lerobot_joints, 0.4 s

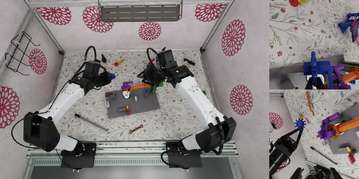R joints 23 90 87 -49 -30 61, 333 -67 275, 29 67 -68, -32 -60 -73, 36. L joints -21 91 68 -27 11 -38, 388 121 179, 54 -40 -74, 6 -86 51, 6. Camera -42 -35 905, 44 1 -90, -1 -100 -2
{"right_j1.pos": 23.0, "right_j2.pos": 90.0, "right_j3.pos": 86.8, "right_j4.pos": -49.0, "right_j5.pos": -30.3, "right_j6.pos": 60.7, "right_grip.pos": 39, "left_j1.pos": -20.6, "left_j2.pos": 90.9, "left_j3.pos": 68.3, "left_j4.pos": -26.9, "left_j5.pos": 10.6, "left_j6.pos": -37.6, "left_grip.pos": 7}

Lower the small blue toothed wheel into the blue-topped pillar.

{"right_j1.pos": 25.8, "right_j2.pos": 87.0, "right_j3.pos": 83.0, "right_j4.pos": -40.7, "right_j5.pos": -28.9, "right_j6.pos": 70.7, "right_grip.pos": 38, "left_j1.pos": -26.7, "left_j2.pos": 89.6, "left_j3.pos": 73.7, "left_j4.pos": -28.8, "left_j5.pos": 19.7, "left_j6.pos": -33.0, "left_grip.pos": 0}
